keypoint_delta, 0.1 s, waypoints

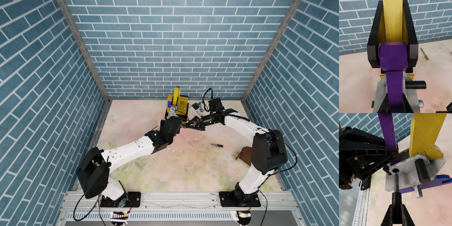R 109 659 460, -93 37 -5, 15 50 85, 13. L 21 630 484, 15 39 91, 98 2 -17, 14. Camera 874, 1 77 64, 100 -1 0

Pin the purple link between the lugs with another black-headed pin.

R500500500502507511498493489 L501498501487496503514497498
